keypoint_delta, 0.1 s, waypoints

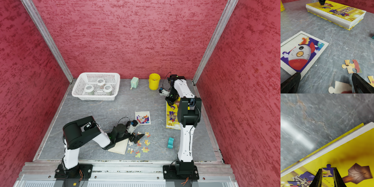R 237 804 554, 0 100 -2, 67 2 74, 19. L 0 847 367, 78 41 48, 54 -5 -84, 93. Camera 866, 1 78 63, 100 -1 0

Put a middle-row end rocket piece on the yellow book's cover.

R500495500504501503498500497 L498505500501507492496511499
